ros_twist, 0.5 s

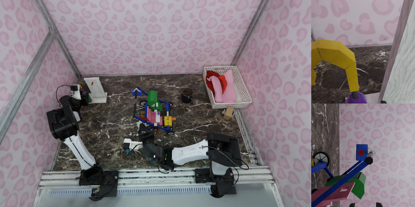R 197 71 213, 94 34 -8, 8 3 100, 21. L 503 462 104, 97 -10 -23, -9 -99 5, 38. Camera -178 11 986, 55 -1 -83, -2 -100 0

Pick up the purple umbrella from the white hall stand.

right_twist: {linear: {x: 0.000, y: 0.000, z: 0.000}, angular: {x: 0.00, y: 0.00, z: 0.00}}
right_gripper: {position: 0.020}
left_twist: {linear: {x: 0.001, y: 0.000, z: 0.003}, angular: {x: 0.01, y: -0.02, z: -0.01}}
left_gripper: {position: 0.038}
